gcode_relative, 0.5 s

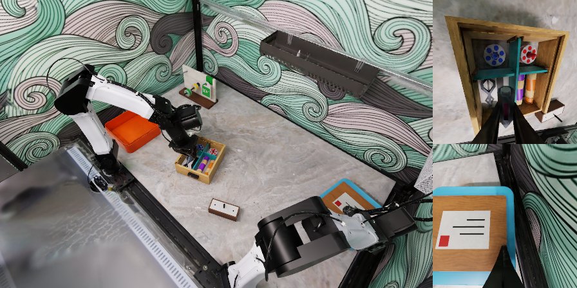R 414 -512 84, 60 -12 -79, -21 -98 -1, 0. L 244 100 75, 21 -23 -95, 32 -90 29, 22. Camera -96 -360 821, 46 44 -77, 69 -72 0

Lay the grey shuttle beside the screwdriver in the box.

T1 G91 G1 X12.4 Y-9.9 Z-2.2 A-0.3 B-0.1 C-0.2 S0.0
T2 G91 G1 X0.1 Y0.4 Z0.1 A0.1 B0.0 C0.1 S11.2
